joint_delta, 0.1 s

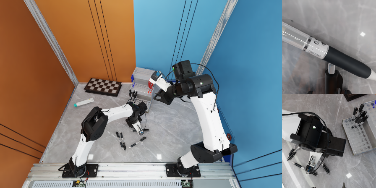R joints 19 87 125 -91 -24 -28, 264 -138 397, 36 56 -74, 83 -56 -3, 27. L joints -48 126 96 -56 -5 100, 297 -4 16, 8 4 -100, -52 85 -1, 33. Camera -126 -55 878, 65 0 -76, 0 -100 0

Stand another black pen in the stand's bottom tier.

R500500500500500500501 L502502489506501502501
